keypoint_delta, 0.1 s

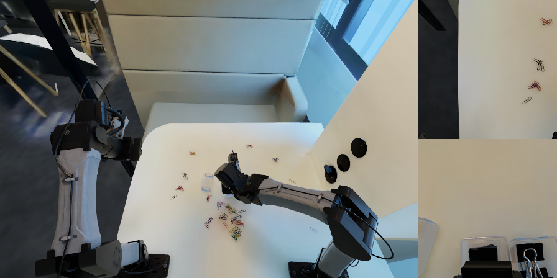R 97 743 390, -7 77 64, 100 1 9, 33. L -267 531 376, 2 88 47, 100 -1 -2, 92. Camera 846, 1 78 63, 100 -1 0

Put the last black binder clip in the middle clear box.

R501507501503500500494500499 L500500500504500500495500500
